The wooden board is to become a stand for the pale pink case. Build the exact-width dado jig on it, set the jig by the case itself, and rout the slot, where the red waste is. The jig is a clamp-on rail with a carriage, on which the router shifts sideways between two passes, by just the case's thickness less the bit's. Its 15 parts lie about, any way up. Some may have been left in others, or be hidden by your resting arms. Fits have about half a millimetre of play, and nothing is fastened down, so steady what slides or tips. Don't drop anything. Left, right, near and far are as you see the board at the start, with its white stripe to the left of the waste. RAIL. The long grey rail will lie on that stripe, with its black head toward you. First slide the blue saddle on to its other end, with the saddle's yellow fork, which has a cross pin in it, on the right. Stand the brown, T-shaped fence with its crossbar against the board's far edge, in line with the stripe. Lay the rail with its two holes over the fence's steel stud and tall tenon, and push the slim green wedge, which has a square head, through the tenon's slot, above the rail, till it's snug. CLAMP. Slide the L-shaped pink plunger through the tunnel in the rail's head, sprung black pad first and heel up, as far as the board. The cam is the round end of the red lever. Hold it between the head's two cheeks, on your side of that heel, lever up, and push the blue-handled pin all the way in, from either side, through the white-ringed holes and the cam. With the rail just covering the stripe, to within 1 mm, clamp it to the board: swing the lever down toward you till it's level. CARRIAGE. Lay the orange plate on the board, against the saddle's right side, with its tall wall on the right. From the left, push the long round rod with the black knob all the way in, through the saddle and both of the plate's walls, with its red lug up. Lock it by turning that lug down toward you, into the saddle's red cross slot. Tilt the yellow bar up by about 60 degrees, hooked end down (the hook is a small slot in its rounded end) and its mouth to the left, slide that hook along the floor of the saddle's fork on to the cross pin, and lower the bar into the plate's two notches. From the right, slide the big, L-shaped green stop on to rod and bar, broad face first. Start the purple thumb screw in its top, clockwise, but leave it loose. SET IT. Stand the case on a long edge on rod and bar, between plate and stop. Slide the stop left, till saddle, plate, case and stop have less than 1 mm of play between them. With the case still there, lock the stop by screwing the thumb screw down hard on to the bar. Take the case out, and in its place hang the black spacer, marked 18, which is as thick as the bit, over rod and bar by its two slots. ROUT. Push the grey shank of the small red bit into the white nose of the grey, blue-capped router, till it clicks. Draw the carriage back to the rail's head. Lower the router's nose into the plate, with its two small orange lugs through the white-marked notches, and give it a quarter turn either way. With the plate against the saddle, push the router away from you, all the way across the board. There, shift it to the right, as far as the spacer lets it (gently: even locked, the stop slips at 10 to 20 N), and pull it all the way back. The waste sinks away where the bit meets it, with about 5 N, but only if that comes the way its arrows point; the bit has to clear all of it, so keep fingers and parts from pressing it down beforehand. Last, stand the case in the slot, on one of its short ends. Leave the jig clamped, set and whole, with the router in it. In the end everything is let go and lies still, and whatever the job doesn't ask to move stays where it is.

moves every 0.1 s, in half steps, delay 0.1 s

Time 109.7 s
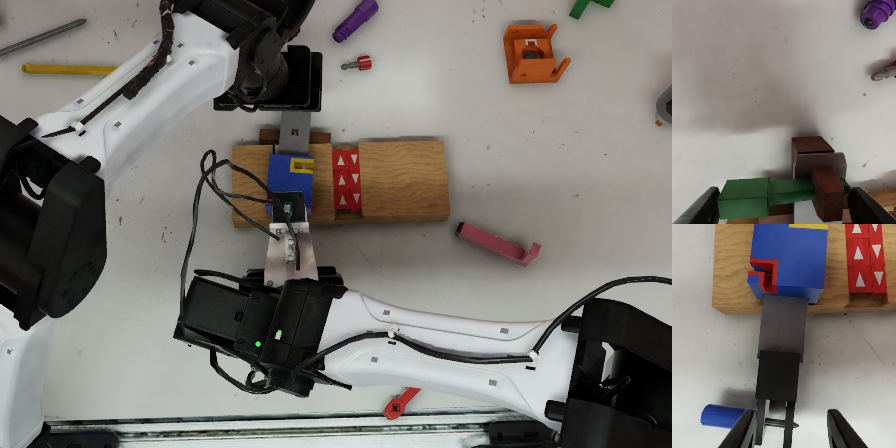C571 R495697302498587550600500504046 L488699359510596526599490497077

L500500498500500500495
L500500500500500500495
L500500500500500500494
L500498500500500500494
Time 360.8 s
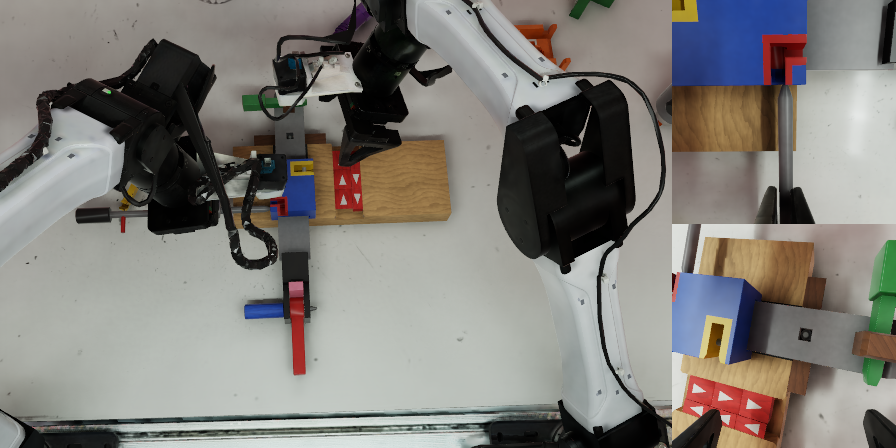C571 R505700347460588475477517596091 L472700323527596501508499400008

L523494509505502495494
L523494509504502493494
L523494509506504492494
L523492509506504492494
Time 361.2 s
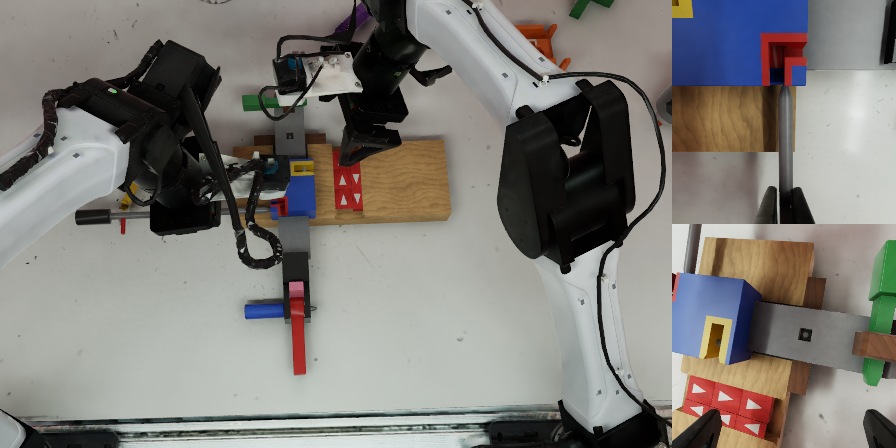C571 R505700347460588475477517596091 L472701322525597501508499400008

L523492511506504492494
L523492511506504490494
L519492512504502491494
L517494510504502493494
L513492511504502493494
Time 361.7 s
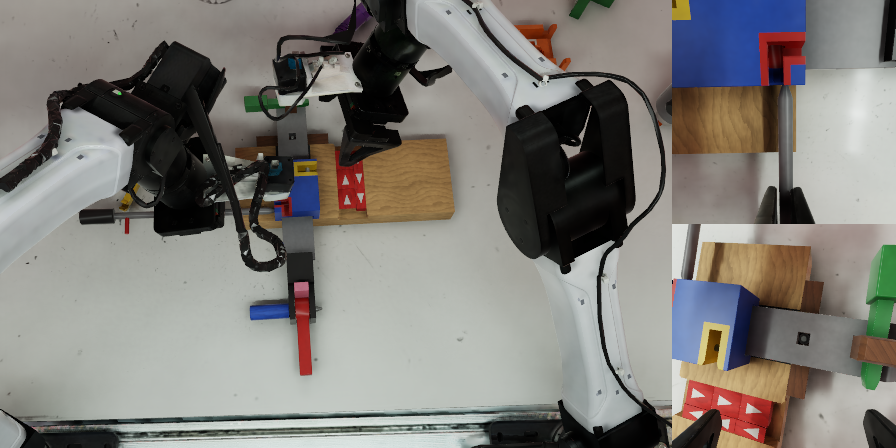C571 R505700347460588475477517596091 L473701322526597501507499400008

L511494510504500493494
L508494508503500495494
L506494507
L501496506
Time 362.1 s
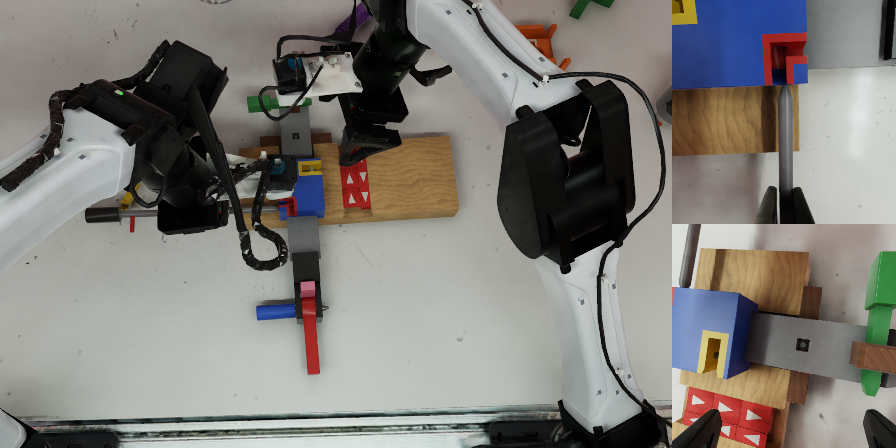C571 R505700347460588475477517596091 L475700323528596502507500400008

L501496504
L487504497
L487504497
L487504497
L487504497
L488504495
L490504494
L490504494
L497502497
L505502497499498502494
L516502498
